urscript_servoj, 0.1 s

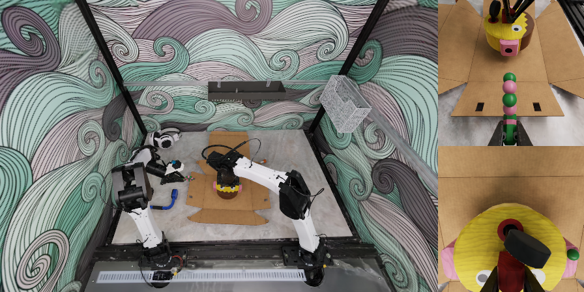R joints 51 123 107 -67 9 54, 299 23 97, 20 -1 -98, -6 -100 0, 22. L joints 15 113 81 -82 50 117, 314 249 120, -7 -81 -59, -100 5 4, 12. Camera -128 62 890, 65 0 -76, -1 -100 -1
servoj([0.8913, 2.1402, 1.8592, -1.1703, 0.1601, 0.9352]) # right
rq_move(192) # right
servoj([0.2562, 1.9714, 1.4194, -1.4330, 0.8740, 2.0450]) # left
rq_move(221) # left

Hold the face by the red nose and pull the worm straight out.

servoj([0.8989, 2.1914, 1.8873, -1.1722, 0.1588, 0.9421]) # right
rq_move(255) # right
servoj([0.2561, 1.9161, 1.4610, -1.4818, 0.8763, 2.0611]) # left
rq_move(255) # left
